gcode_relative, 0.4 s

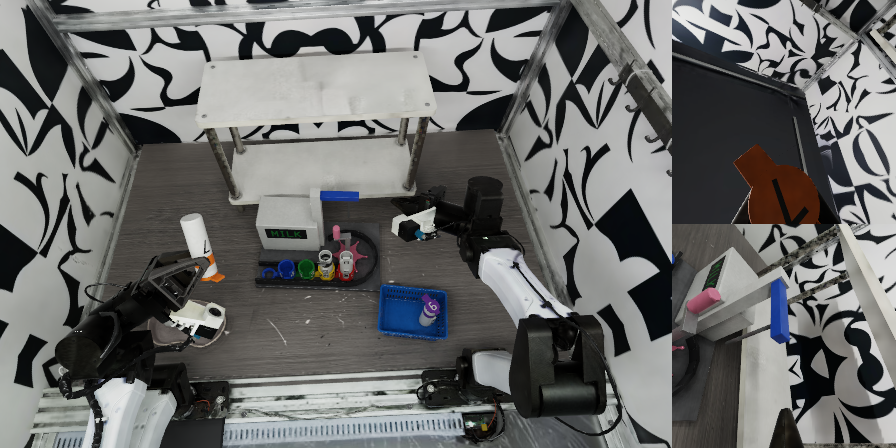R 335 -170 236, 55 80 -24, 49 -9 86, 0. L 135 163 402, 35 -86 38, 84 11 -53, 30. Camera -144 -34 933, 53 -1 -85, -5 -100 -2

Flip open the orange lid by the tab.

T1 G91 G1 X-58.5 Y61.5 Z10.2 A-2.1 B-19.3 C23.1 S0.0
T2 G91 G1 X12.5 Y-34.7 Z-47.2 A-12.6 B37.5 C-15.5 S18.4
